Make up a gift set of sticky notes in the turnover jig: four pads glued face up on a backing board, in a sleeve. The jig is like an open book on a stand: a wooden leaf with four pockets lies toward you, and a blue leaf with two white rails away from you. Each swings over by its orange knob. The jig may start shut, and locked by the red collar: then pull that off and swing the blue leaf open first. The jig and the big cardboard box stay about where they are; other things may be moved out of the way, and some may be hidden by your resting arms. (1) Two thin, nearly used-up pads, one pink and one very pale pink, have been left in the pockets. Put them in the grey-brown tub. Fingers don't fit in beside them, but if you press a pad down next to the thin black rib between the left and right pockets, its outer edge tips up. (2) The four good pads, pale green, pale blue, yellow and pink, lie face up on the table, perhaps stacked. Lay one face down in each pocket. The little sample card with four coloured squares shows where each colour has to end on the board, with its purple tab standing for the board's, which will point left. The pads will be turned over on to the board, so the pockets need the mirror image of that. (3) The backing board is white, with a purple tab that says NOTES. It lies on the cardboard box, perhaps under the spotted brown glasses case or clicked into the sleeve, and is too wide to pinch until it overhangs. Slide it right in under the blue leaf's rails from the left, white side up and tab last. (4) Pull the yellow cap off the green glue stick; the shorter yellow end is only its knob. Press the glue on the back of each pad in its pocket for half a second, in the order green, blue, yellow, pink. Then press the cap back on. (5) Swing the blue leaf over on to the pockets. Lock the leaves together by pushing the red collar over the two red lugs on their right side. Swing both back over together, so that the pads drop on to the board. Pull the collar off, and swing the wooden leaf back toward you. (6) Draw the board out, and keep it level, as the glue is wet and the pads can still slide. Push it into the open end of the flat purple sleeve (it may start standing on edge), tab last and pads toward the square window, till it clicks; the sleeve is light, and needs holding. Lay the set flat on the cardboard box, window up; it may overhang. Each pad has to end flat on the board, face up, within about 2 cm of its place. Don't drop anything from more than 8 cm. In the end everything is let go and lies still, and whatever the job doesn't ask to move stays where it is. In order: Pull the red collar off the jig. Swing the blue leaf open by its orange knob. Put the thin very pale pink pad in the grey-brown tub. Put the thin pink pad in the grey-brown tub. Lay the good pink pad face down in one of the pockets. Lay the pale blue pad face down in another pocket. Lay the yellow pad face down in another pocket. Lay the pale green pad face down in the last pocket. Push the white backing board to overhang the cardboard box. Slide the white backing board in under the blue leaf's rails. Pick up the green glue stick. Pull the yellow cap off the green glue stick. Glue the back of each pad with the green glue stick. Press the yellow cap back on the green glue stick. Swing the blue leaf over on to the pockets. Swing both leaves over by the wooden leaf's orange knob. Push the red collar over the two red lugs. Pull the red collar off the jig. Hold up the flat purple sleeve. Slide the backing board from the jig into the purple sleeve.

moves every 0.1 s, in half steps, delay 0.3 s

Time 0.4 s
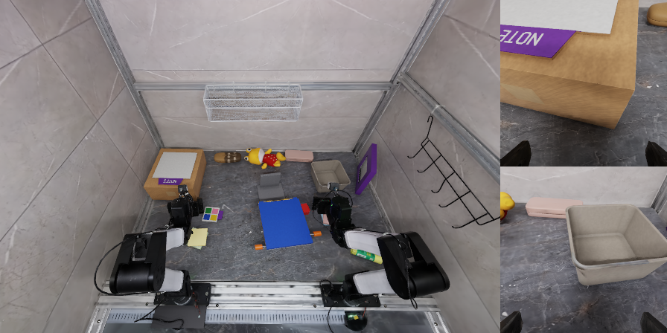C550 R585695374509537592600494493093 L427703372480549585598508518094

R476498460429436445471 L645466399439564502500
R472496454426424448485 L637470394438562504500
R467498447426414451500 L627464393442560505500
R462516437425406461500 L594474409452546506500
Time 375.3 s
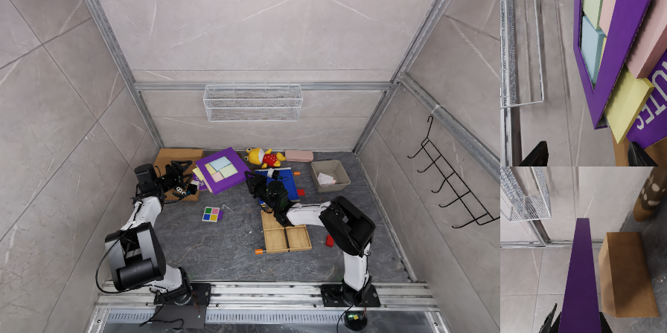C550 R495674385439502579501600497023 L438667388558526577486597479064

L509504514
L509504514
L511502515
L511500515
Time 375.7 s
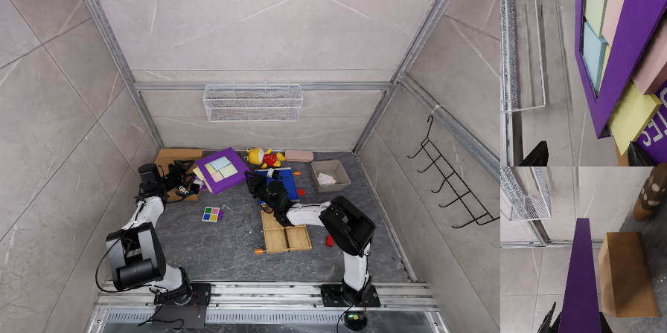C550 R495674385439502579501600497023 L440666389558525577485597480064

L511500515
L509498514
L505498512
L501496511
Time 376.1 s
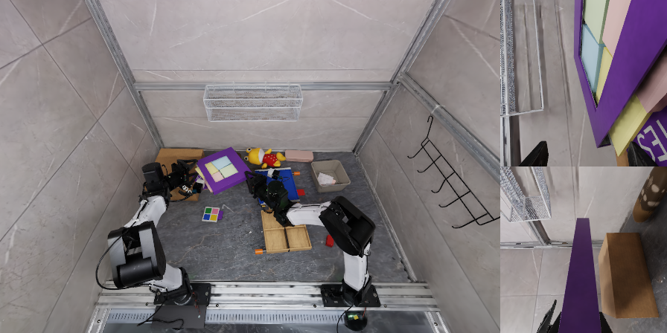C550 R495674385439502579501600497023 L443667390558526577485597479064

L498496509
L498496509
L498496509
L498496509
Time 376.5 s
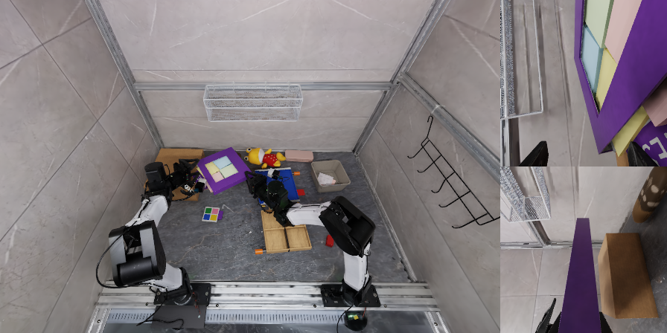C550 R495674385439503579501600497023 L444667391558526577485597479064

L498496506
L498494506
L499492504
L499492501
L500494500
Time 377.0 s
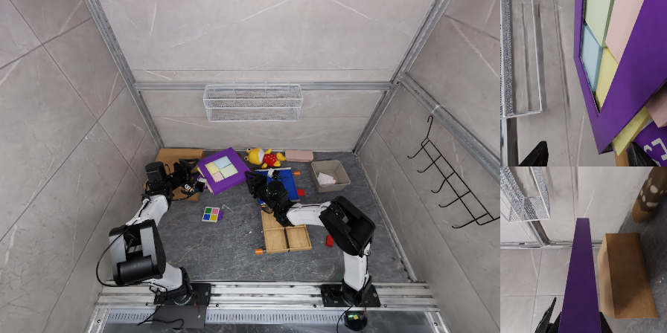C550 R495674385439503579501600497023 L444668391558526577486597478064

hold
hold
hold
hold
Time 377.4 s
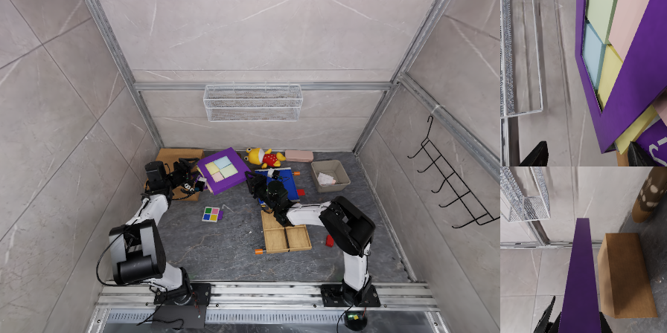C550 R495674385439503579501600497023 L444667392557526578485597479064

L503498500
L504498501
L507498504
L512498508
L512500508
L509502508
L505504507
L500504506
L500504506
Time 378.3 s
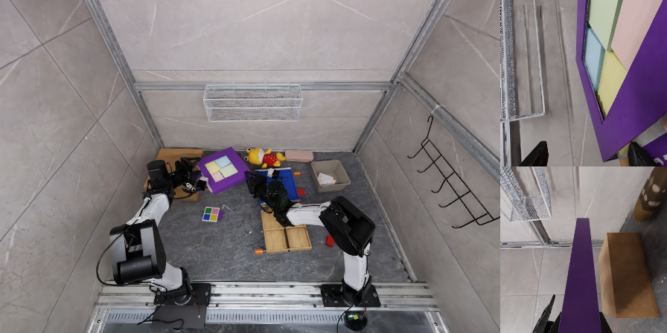C550 R495674385439502579501600498023 L446666392558526577485597479064

L499502504
L495502503
L490502499
L480500490
L471500482
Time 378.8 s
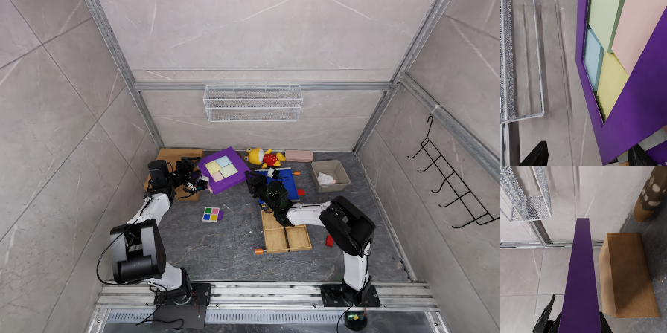C550 R495673385439502579500600498023 L446666393558526578485597479064

L473498468
L484498454
L513498434500506500500
L534500423499508499500
L542504420499506499500
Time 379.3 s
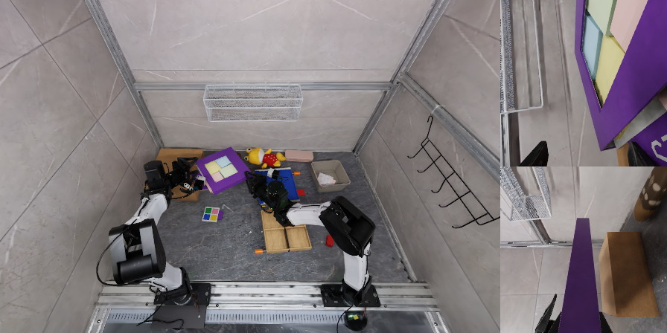C550 R495673385439502579500600498023 L442666392556526579486597478064

L543506421497506500500
L545510425496504499500
L538514432494502498500
L531518456491500498500
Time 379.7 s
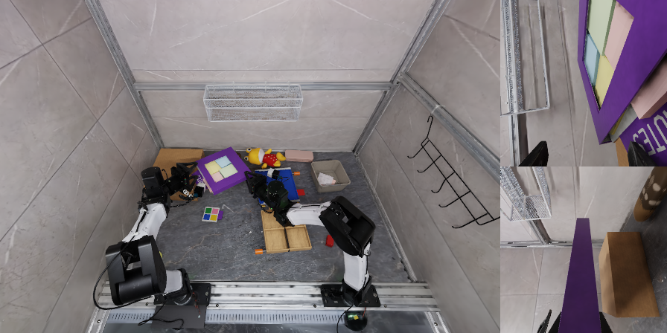C550 R495673385439502579500600498023 L444665384556525579485597480064

L525522474491498498500
L519524490491496498500
L515524495493496499500
L511516499496496499500
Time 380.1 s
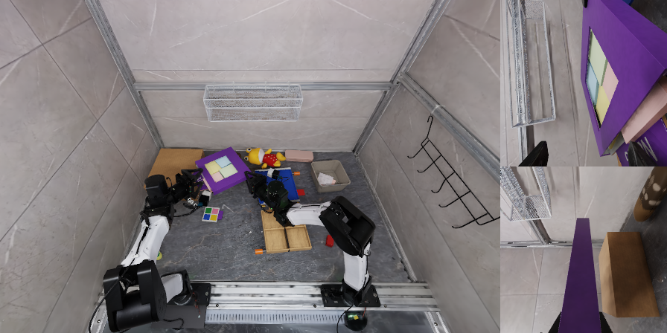C550 R495673385439502579500600498023 L452663374558523578485597482064

L511512502
L513514503
L512514505
L507512504
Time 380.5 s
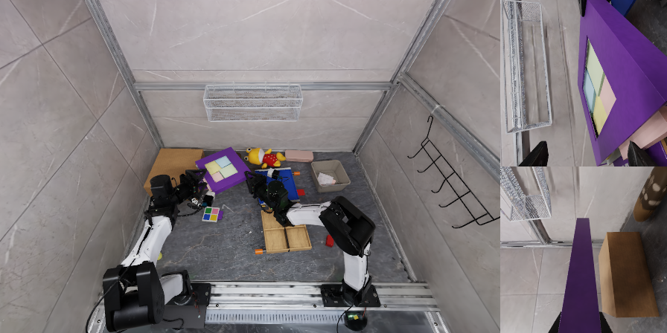C550 R495674385439502579501600498023 L455664374558525577485597480064

L507512501
L506512500
L505512497
L504512496
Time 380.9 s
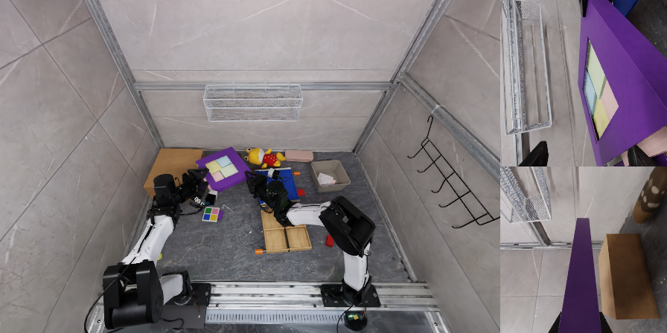C550 R495674386440502580501600498023 L457664376557525578485597480064

L504510496
L504510496
L504510496
L504510496
L504510496
L502510494
R497498497 L504508496
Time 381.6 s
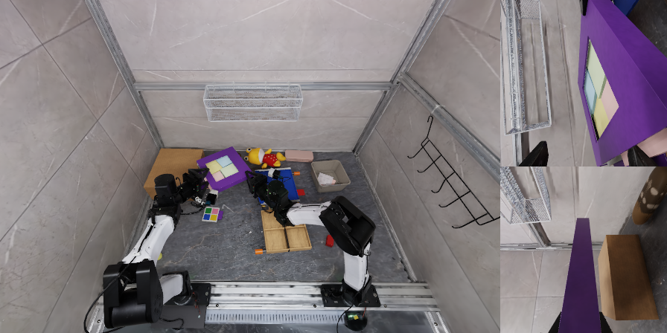C550 R496674386440503580501600497023 L457665376557525579485597480064

R499496499 L503506497
R499494499 L503504497
R499494499 L503504497
R499494499 L503504497
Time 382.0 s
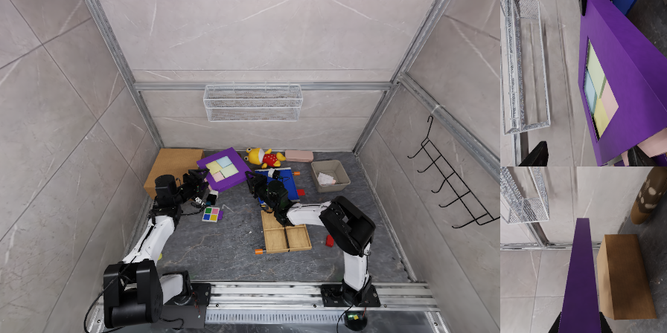C550 R496674386440503580502600497023 L457665376556525579485597480064

R499494499 L503504497
R499494499 L503504497
R499494499 L503504497
R499496499 L503504497
R499496499 L503504497
R499494499 L503502497
R499496499 L503502497
R499494499 L501500496
R499496499 L500496497
R499496499 L494494492
R499496499 L488490489
R500494500 L479490484
R501494501 L471490482
R504494504 L469492481
R507496507499506501490 L465494482
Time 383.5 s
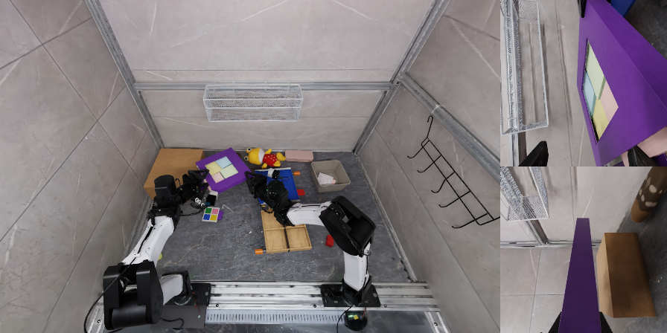C550 R495674385439504579502600497023 L457666375557526578486597478064

R512498511500508500490 L470504489503498505500
R512498511500508500490 L474510496503496505500
R513498512500508500490 L479512500503494505500
R513498512500508500490 L477512501502492504500
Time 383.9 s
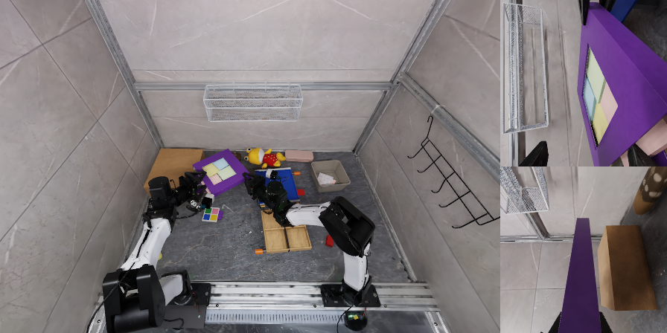C550 R493674383436503577501600497023 L454665372561525575487597478064

R513496512500508500490 L479510503500492506500
R512494511501506501490 L478508504500492506500
R510494509 L479506506500492506500
R507494507 L479506506500492506500
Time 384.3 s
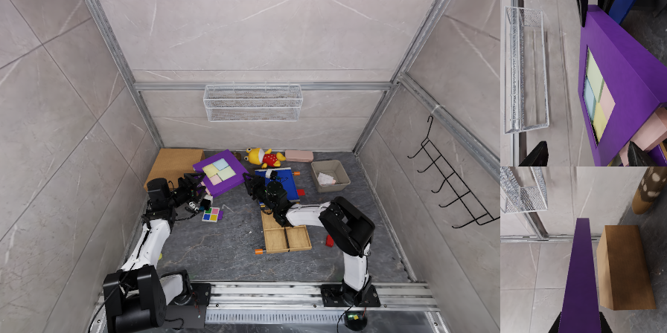C550 R493674384436504577502600497023 L454666371561525575487597479064

R504494504 L481506507500490506500
R501494501 L483506507502492504500
R493502493 L492498512504492504500
R491500492 L498498514503492503500
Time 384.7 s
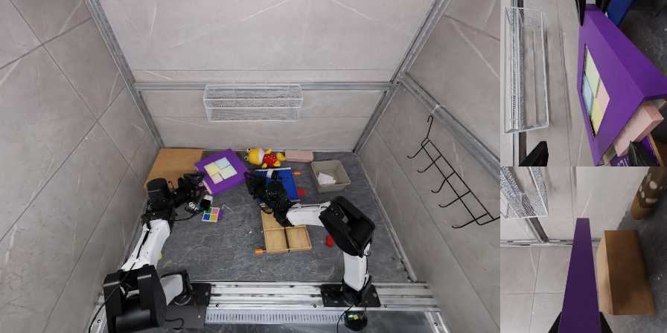C550 R495674385439503579501600497023 L453666371561525575487597479064

R491500492 L502498515502492504500
R491500492 L504498520503492503500
R491500492 L506498521503492503500
R491500492 L509496524501494501500
